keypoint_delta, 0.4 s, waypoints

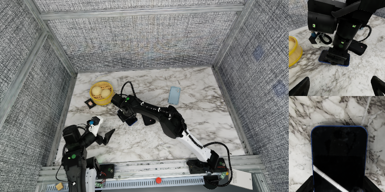R -135 896 438, -15 97 21, 77 -2 64, 71. L -218 741 305, 56 37 74, 80 0 -60, 93. Camera 921, -2 83 55, 100 3 0

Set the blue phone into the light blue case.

R566447521500494544503497498 L500500500503500497497500503
